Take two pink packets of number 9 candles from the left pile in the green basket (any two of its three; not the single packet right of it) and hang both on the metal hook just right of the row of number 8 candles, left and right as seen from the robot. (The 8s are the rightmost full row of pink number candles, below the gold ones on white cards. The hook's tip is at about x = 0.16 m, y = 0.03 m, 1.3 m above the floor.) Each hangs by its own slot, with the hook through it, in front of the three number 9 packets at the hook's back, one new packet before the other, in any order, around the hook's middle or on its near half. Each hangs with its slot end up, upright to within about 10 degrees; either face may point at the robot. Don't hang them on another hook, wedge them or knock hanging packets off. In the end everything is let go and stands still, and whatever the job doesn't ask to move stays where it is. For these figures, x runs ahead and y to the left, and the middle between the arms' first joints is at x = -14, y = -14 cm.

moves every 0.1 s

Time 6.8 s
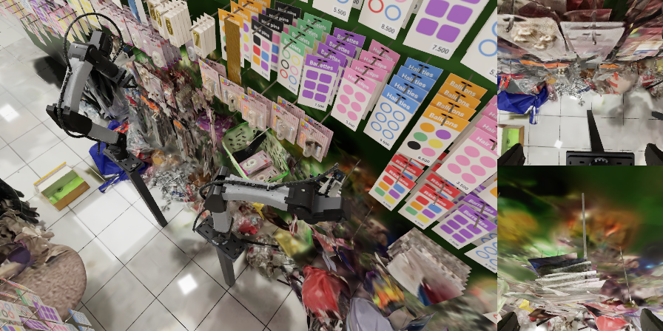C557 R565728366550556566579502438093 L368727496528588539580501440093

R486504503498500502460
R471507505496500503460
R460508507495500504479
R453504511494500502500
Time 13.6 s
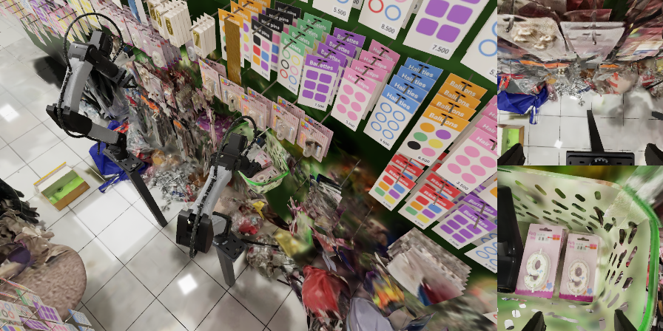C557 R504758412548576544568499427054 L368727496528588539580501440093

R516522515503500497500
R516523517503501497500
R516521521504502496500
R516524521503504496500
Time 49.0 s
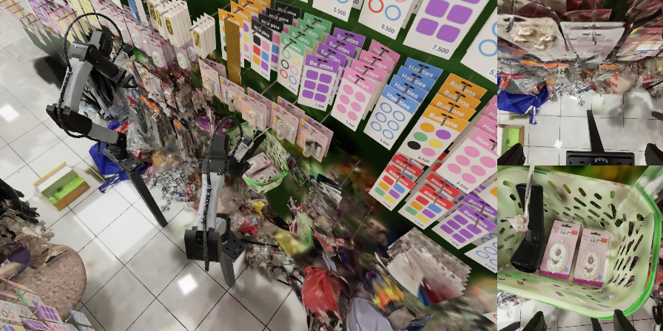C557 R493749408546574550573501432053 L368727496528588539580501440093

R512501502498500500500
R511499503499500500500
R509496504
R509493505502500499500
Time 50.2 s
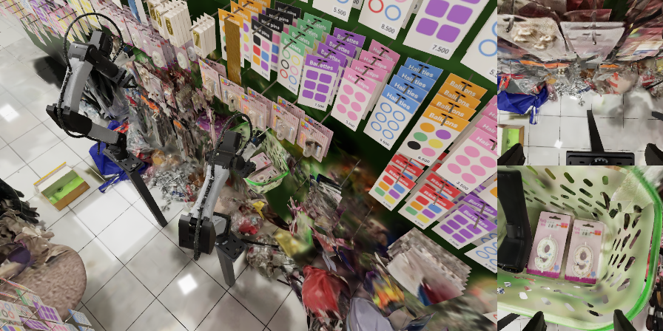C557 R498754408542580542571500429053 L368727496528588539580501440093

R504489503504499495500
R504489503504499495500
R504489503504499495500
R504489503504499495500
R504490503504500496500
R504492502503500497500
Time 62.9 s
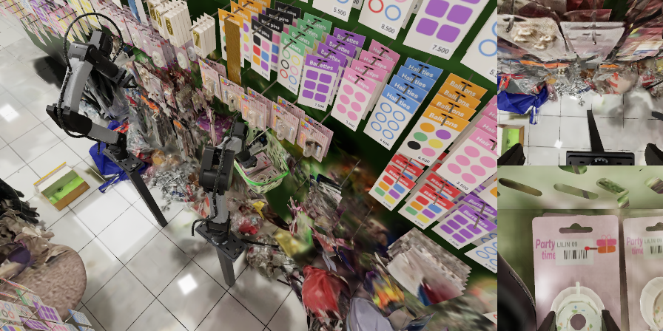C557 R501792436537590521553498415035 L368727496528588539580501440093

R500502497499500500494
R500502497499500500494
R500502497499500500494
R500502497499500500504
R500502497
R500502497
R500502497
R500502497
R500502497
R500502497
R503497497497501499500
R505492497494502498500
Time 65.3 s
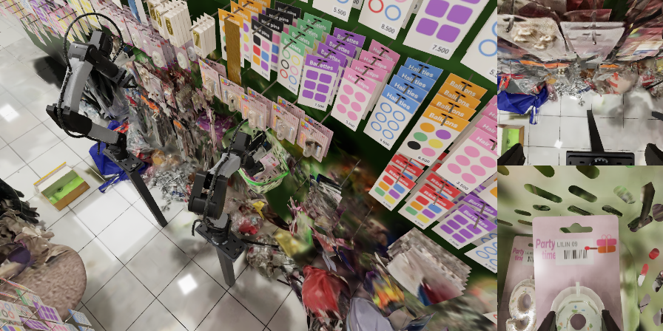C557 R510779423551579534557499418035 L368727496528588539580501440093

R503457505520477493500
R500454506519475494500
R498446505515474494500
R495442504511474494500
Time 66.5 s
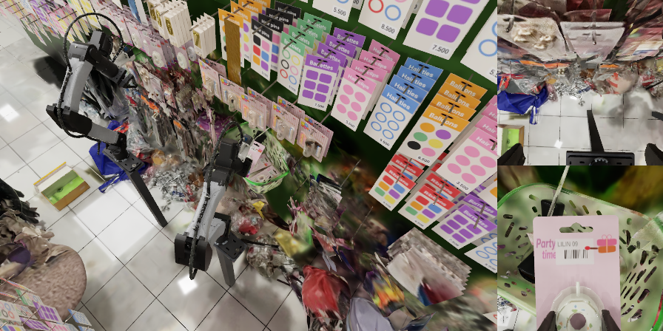C557 R496749412541564565584501446035 L368727496528588539580501440093

R465479484507509495500
R472478482509514495500
R484480485509515495500
R487480485511517495500
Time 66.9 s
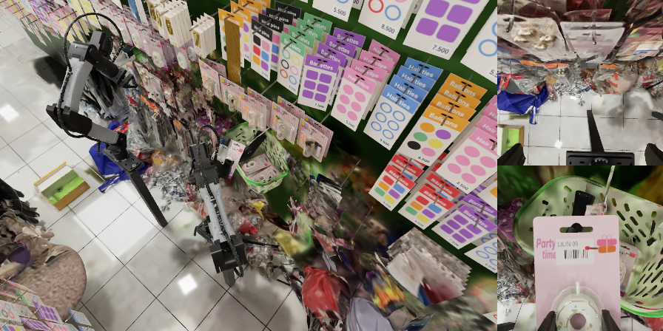C557 R478747409538561570588498453035 L368727496528588539580501440093

R486480486512518495500
R479472497516511493500
R482466506521506492500
R494466508521506494500
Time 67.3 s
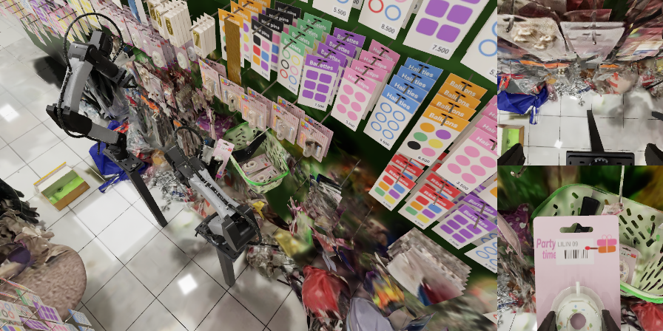C557 R468745409547552571586492450035 L368727496528588539580501440093

R490459517524500495500
R481454527525495494500
R472450536525491493500
R469450539524489491500
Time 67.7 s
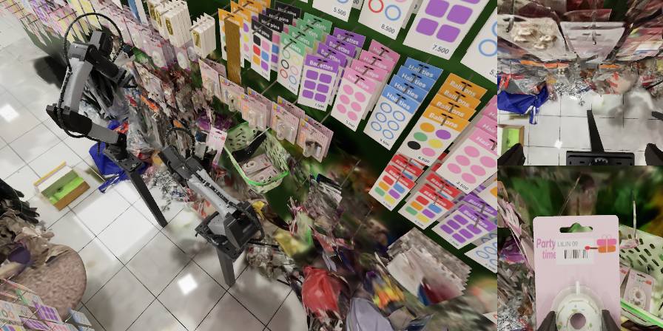C557 R461736417543535583589497455035 L368727496528588539580501440093

R468450541524490491500
R467448541524490492500
R465442544525492494500
R464438545526493495500
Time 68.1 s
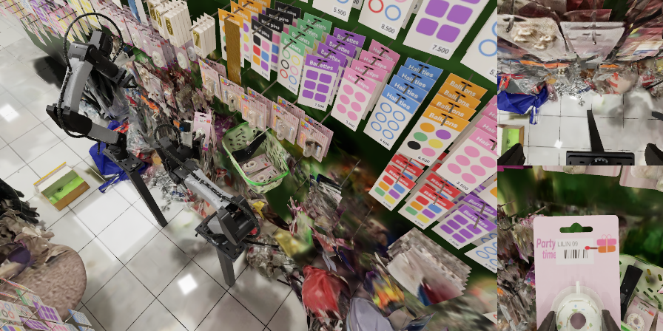C557 R449728430535516592594493465035 L368727496528588539580501440093

R462435548527495497500
R462434548527496497500
R467435542526498499500
R474432535526500502500
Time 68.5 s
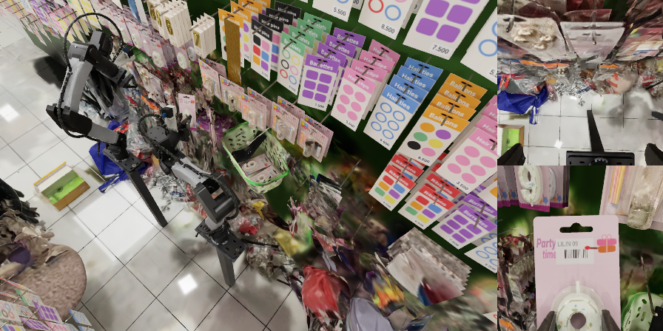C557 R436720446533499594594488467035 L368727496528588539580501440093

R479433528525501504500
R488444517521501505500
R488452518518502503500
R488456522517503502500
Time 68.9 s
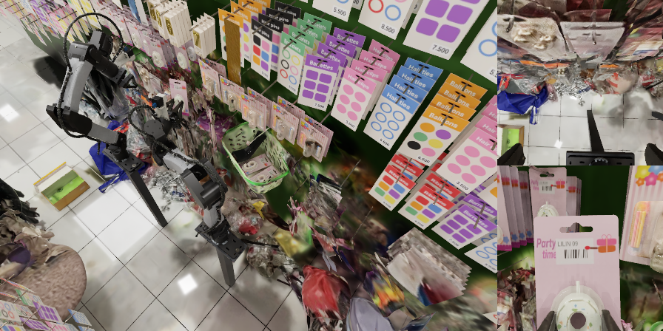C557 R430711455535486593593492464035 L368727496528588539580501440093

R483456530517505501500
R488464521514504501500
R490465521513505500500
R492463521514506500500
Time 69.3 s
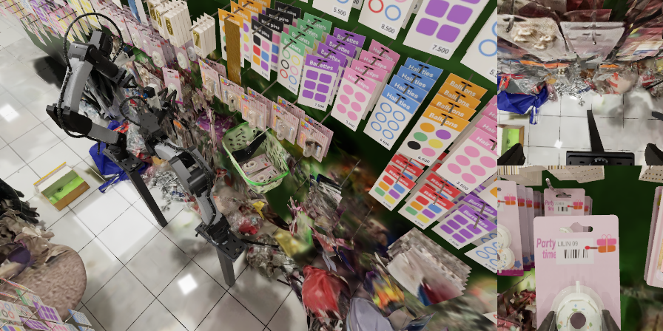C557 R424706464539477589591494458035 L368727496528588539580501440093

R491463526514507500500
R492471523511506499500
R496476518509505499500
R499476514508504500500
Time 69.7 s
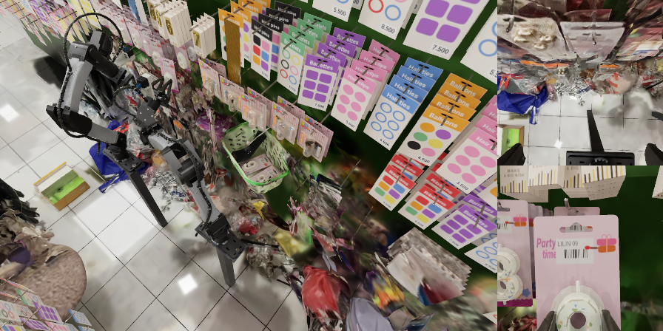C557 R420701473545470584587495452035 L368727496528588539580501440093

R501477511508504501500
R500480510507503500500
R499483508506502500500
R499485507505501500500
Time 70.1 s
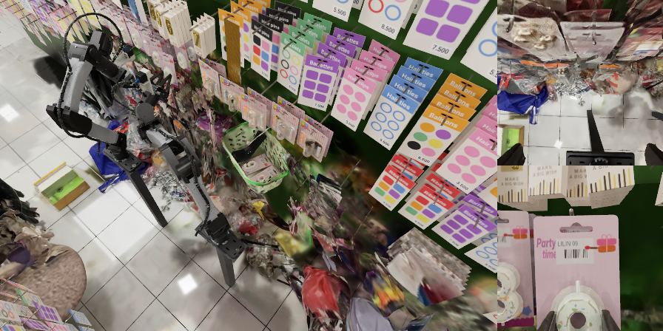C557 R419699477548467581585496448035 L368727496528588539580501440093

R500485507505501500500
R500485507505501500500
R500485508505501500500
R499487505504501500500
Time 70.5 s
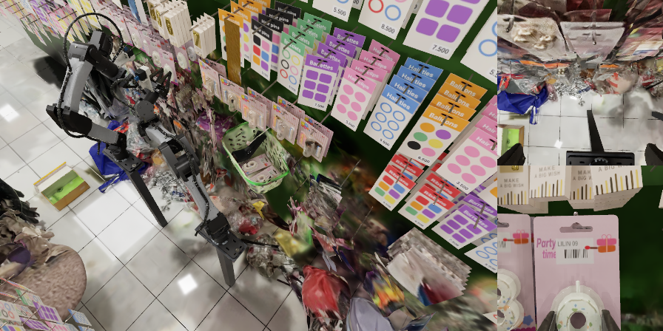C557 R419698480550465580584497446035 L368727496528588539580501440093

R500488502504500500500
R500488500503499500500
R500488499503499500500
R500488499504499500500
R500488499504499500500
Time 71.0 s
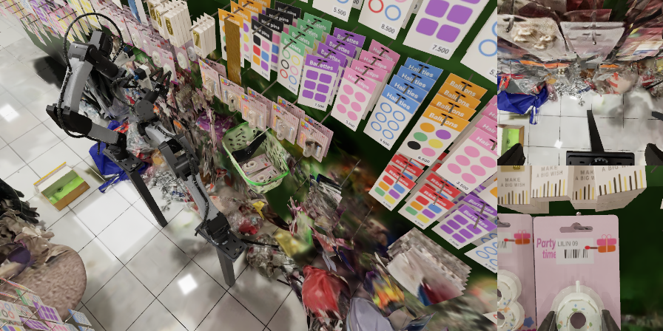C557 R419698480550465579584496446035 L368727496528588539580501440093

R500488499504499501500
R500488500504499501500
R500489500504499501500
R500489500503499501500
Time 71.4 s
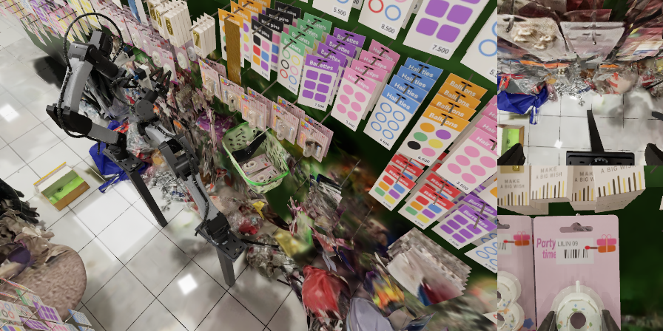C557 R419698480550465579584497446035 L368727496528588539580501440093

R500489500503499501500
R500490500503499500500
R500489500503499501500
R500490500503499500500
R500489500503499501500
R500489500503499501500
R500489500503499501500
R500489500503499501500
R500489500503499501500
R500491500503499500500
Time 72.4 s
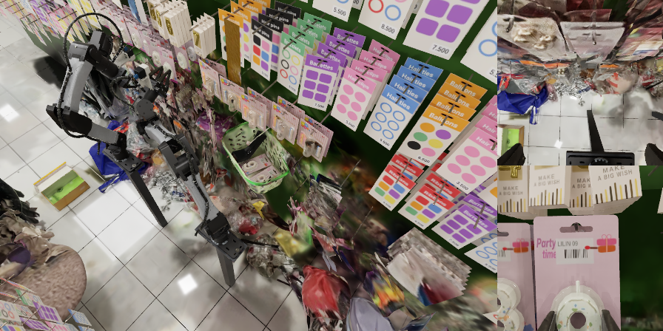C557 R419696480550464579584498446035 L368727496528588539580501440093

R499496501
R499499501
R498499501
R498498501
R498499501
R500499502
R501500504
R502501506501501499500
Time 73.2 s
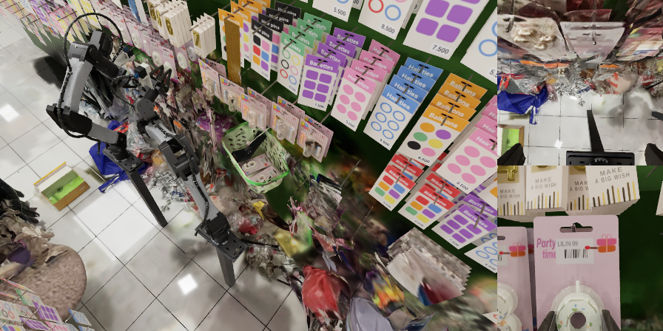C557 R420695481551464578584499445035 L368727496528588539580501440093

R502502507
R501502506501501499500
R501501504
R502498503501501499500
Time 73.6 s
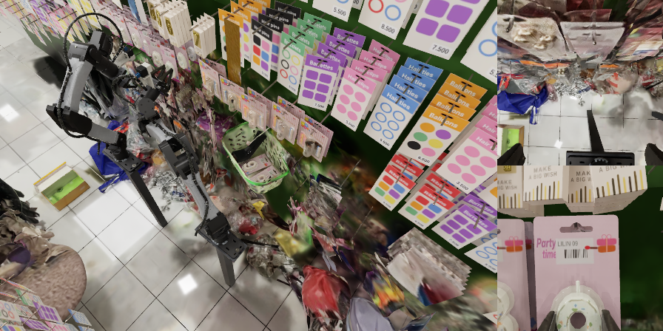C557 R421697483552464578583498444035 L368727496528588539580501440093

R502497502
R501497501
hold
hold
hold
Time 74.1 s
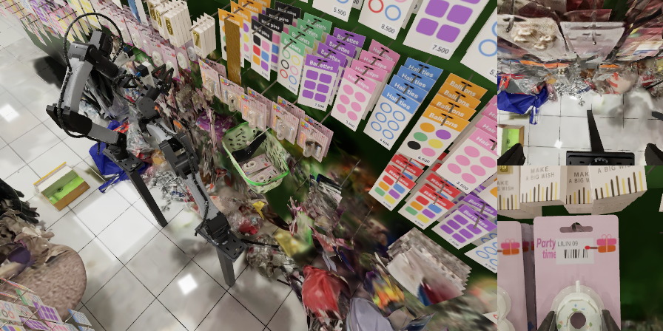C557 R421696483552464577582498443035 L368727496528588539580501440093

hold
R500499501501501499500
R501499502
R502499503
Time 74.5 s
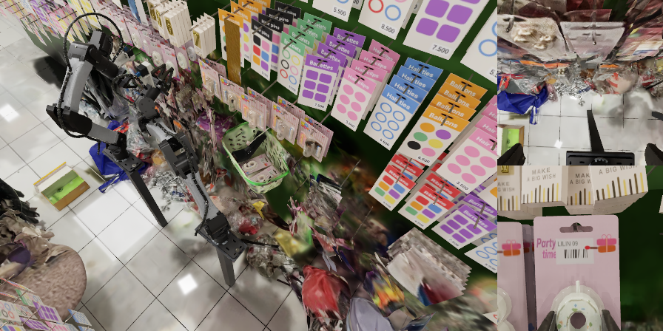C557 R421696483553463576582498443035 L368727496528588539580501440093

R502499503
R502498503
R501499504500501500500
R501499505
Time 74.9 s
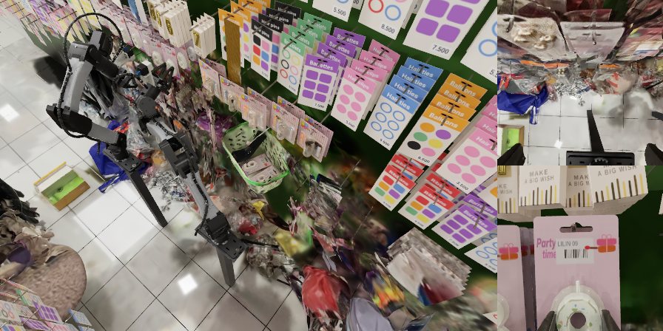C557 R422695484553462576582500442035 L368727496528588539580501440093

R501501506
R501502505
R500501505
R501501506499501499500
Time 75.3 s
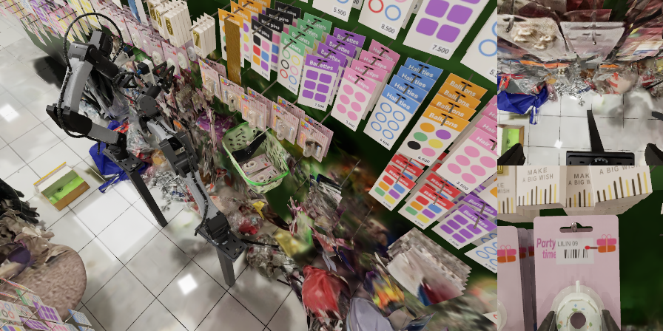C557 R422695485554462575581500442035 L368727496528588539580501440093

R501501506
R504503507
R505503507
R504503507
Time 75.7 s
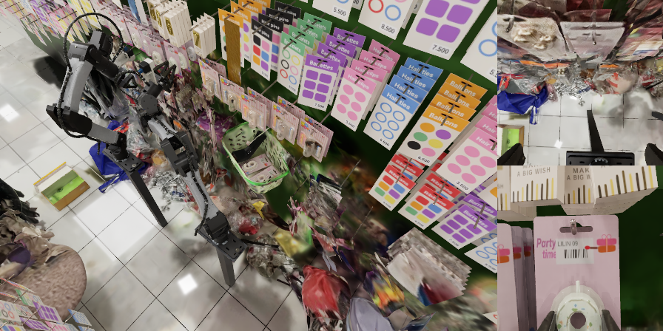C557 R424696487555462574580499440035 L368727496528588539580501440093

R503503507500500499500
R502504508
R502504507501500499500
R503503507
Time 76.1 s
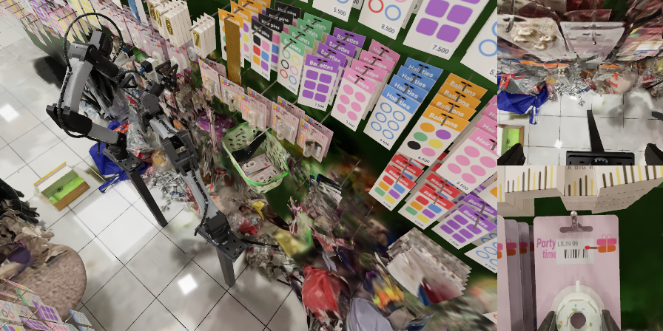C557 R425697489555461574580498439035 L368727496528588539580501440093

R504502506
R503501505
R502501504
R500501503
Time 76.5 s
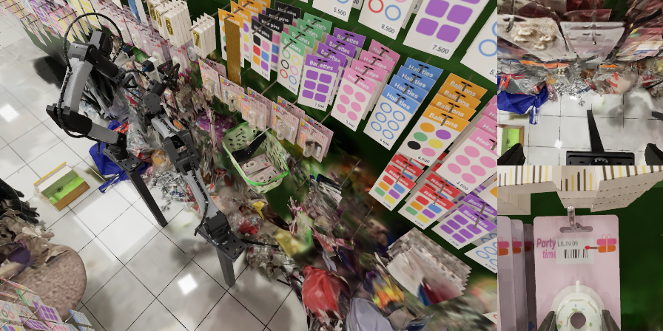C557 R426697490556461573579498439035 L368727496528588539580501440093

R498501502
R498501502
R498501502
R498501502
R498502502
R498502502
R498502502
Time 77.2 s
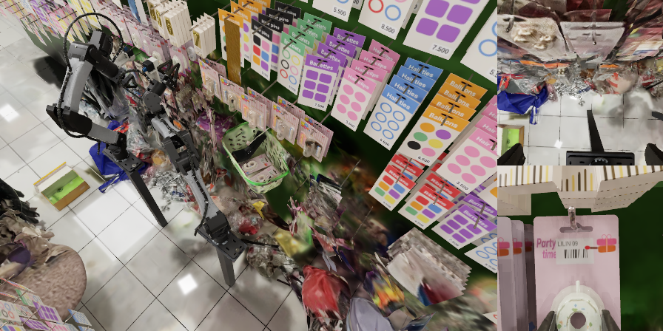C557 R426697490555461573579498439035 L368727496528588539580501440093

R499501501
hold
hold
R499501501
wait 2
R499501501500500500519
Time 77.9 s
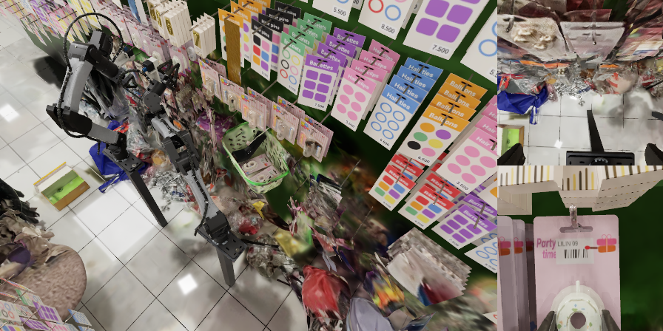C557 R426697490555461574580498440038 L368727496528588539580501440093

R499501500500500500519
R499501500500500500512
hold
hold
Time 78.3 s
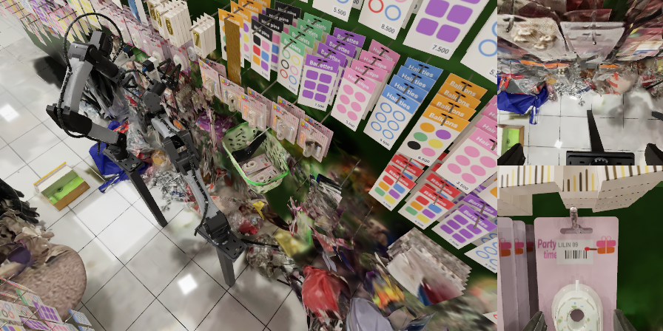C557 R426697491555461574580499440053 L368727496528588539580501440093

hold
R498502498
R496503496
R491502488
R487502481
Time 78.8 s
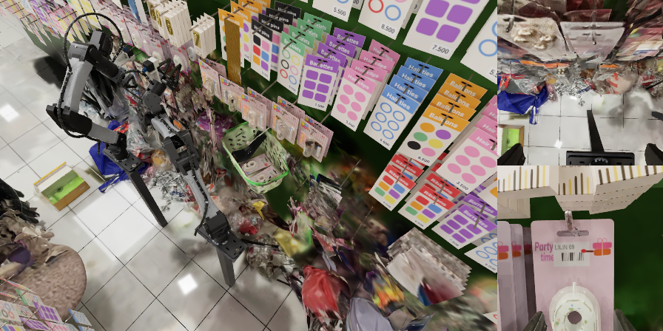C557 R426696490555460573580500440053 L368727496528588539580501440093

R484502472496498501500
R485500467495495503500
R493491463495495505500
R504479469499498507500
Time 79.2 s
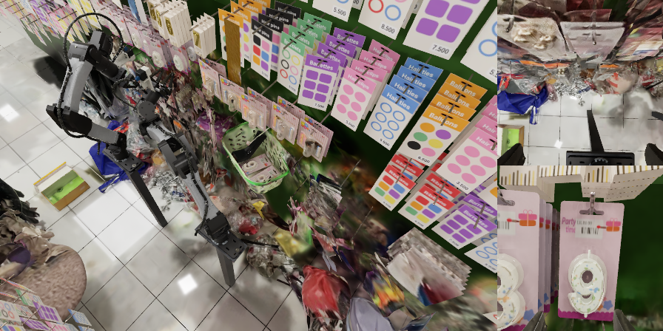C557 R419702484550464579582492444053 L368727496528588539580501440093

R510477472501498508500
R509486477499498507500
R506494479496498505500
R504493480497498505500
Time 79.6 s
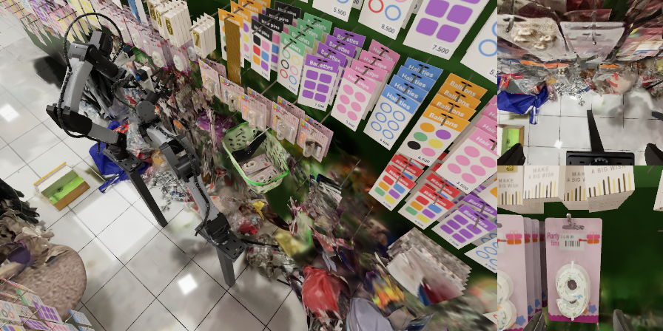C557 R421698478549466580584496446053 L368727496528588539580501440093

R505491480498498505500
R506491481498498505500
R506492481498498505500
R506491481498498505500
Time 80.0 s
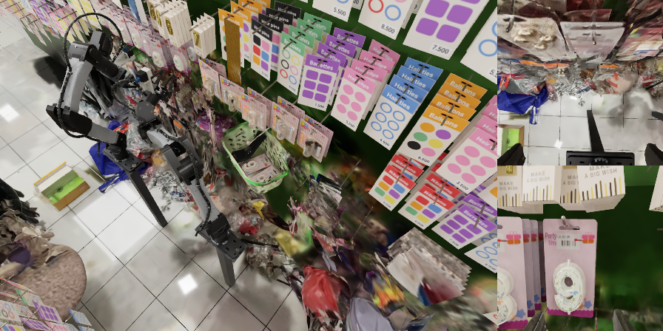C557 R421697475548469582586496449053 L368727496528588539580501440093

R505492484499499505500
R505493487499500504500
R505494489500501504500
R505495490499501503500
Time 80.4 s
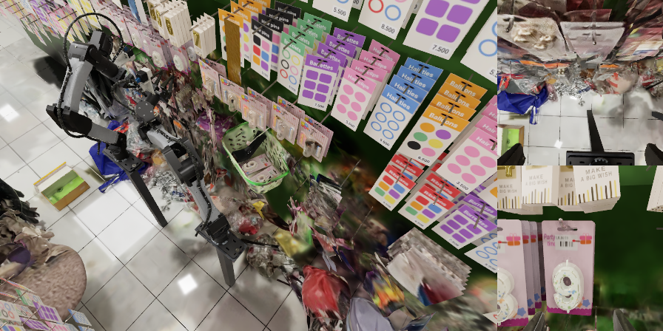C557 R421697474547470583586496450053 L368727496528588539580501440093

R505494490500501503500
R505494490500501503500
R505494489500501503500
R505494489500501503500
R505494490500501503500
R505494489500501503500
R505494489500501503500
R505494489500501503500
R505494489500501503500
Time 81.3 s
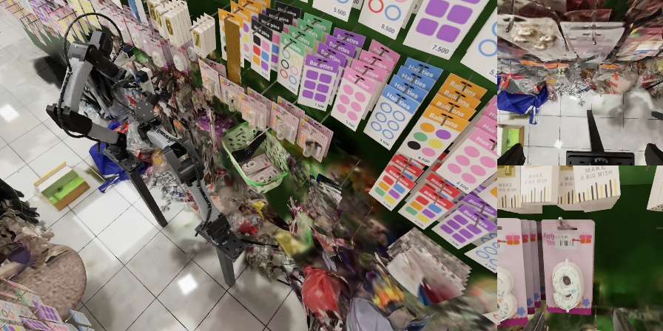C557 R421697474547471583586496449053 L368727496528588539580501440093

R505494490500500503500
R504493491
R504493494
R502497496
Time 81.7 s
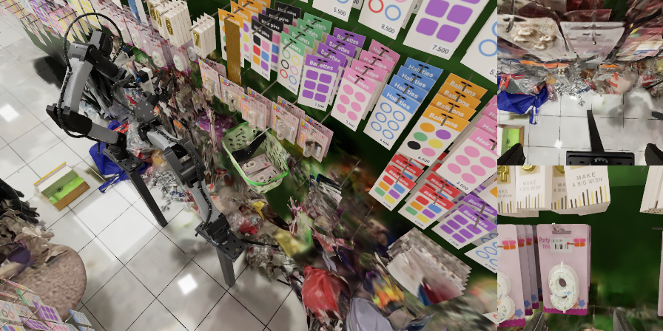C557 R422695472548471583586498449053 L368727496528588539580501440093

R501499497
R501499497
R501499498
R501499498
R501498498
R502498498
R502498498
R502498498
R502498498
R502498497
R502498498
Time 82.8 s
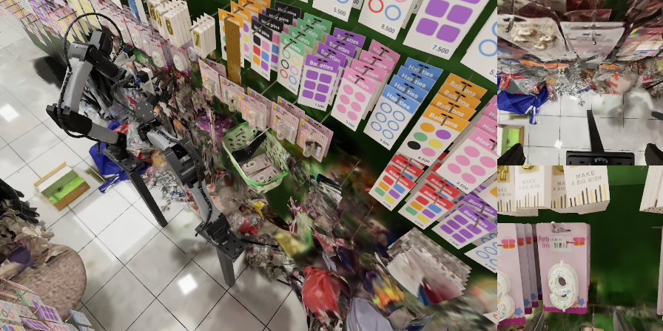C557 R422695471548472583586498449053 L368727496528588539580501440093

R501498498
hold
hold
hold
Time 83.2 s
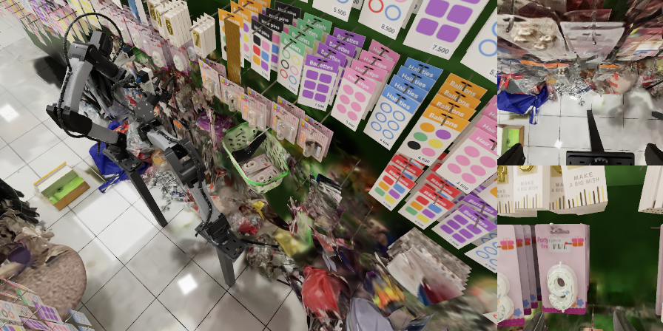C557 R422695471548472583586498449053 L368727496528588539580501440093

hold
hold
hold
hold
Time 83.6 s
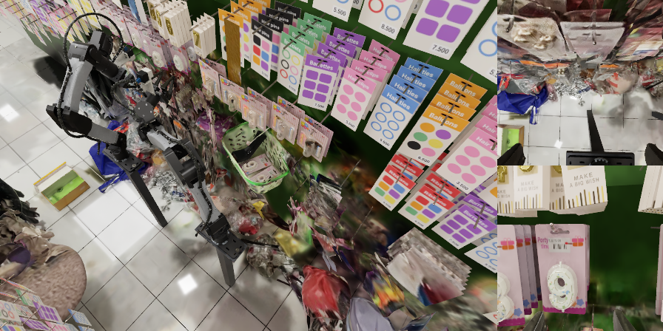C557 R422695471548472583586498449053 L368727496528588539580501440093

done
